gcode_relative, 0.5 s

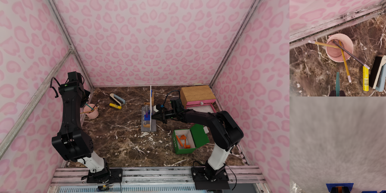R 316 10 132, 4 93 -37, 100 -5 -2, 7. L 358 447 269, 36 35 -87, 90 -38 22, 6. Camera -114 59 873, 64 1 -77, -1 -100 -2

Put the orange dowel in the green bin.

T1 G91 G1 X-1.4 Y1.8 Z0.0 A-0.1 B0.0 C0.3 S0.0
T2 G91 G1 X5.7 Y3.2 Z-7.2 A1.1 B-0.5 C0.7 S0.0
